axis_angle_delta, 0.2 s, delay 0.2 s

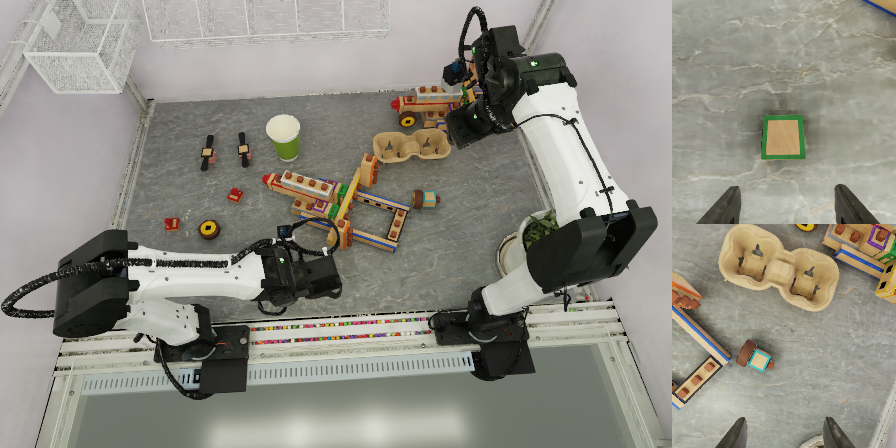R 335 -264 265, 41 4 -91, 36 -93 12, 45. L 125 103 64, 45 3 -89, 6 -100 0, 54. Camera -163 7 844, 47 -1 -88, -6 -100 -2

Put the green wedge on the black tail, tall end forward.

right rotation: -0.13 0.99 0.00 0.1; gripper: 4.5
left position: 0.7 0.3 -0.2; rotation: 0.36 -0.90 0.26 2.6; gripper: 5.5
